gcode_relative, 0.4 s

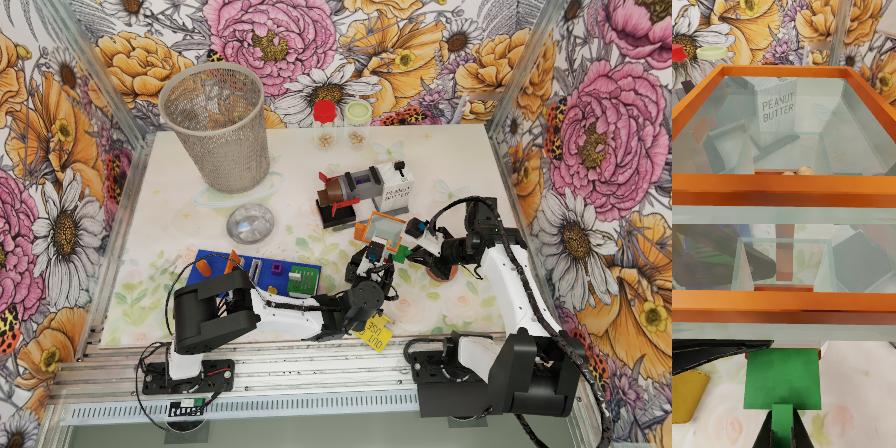R 220 -215 143, 28 65 -71, 92 -39 0, 10. L 230 -136 155, 91 -39 -14, -40 -92 0, 50. Camera -155 -19 937, 51 -2 -86, -4 -100 0

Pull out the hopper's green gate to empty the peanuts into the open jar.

T1 G91 G1 X-0.8 Y-15.6 Z0.8 A0.2 B0.1 C-1.6 S0.0
T2 G91 G1 X0.8 Y0.3 Z0.1 A0.0 B0.0 C0.0 S39.5
